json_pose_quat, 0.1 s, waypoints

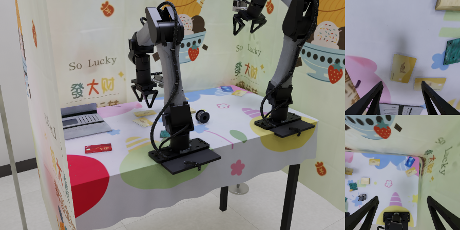R 271 -274 308, 49 -1 -87, 0 -100 1, 93. L 350 167 51, 4 -5 -100, -100 -1 -4, 76. Camera -823 785 523, 78 -50 -37, -54 -84 0
{"right": {"position": [0.271, -0.274, 0.308], "rotation": [0.005, 0.968, 0.001, 0.251], "gripper": 0.093}, "left": {"position": [0.350, 0.167, 0.051], "rotation": [0.003, 0.711, -0.703, 0.030], "gripper": 0.076}}

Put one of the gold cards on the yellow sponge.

{"left": {"position": [0.350, 0.165, 0.043], "rotation": [0.004, 0.638, -0.770, -0.007]}}
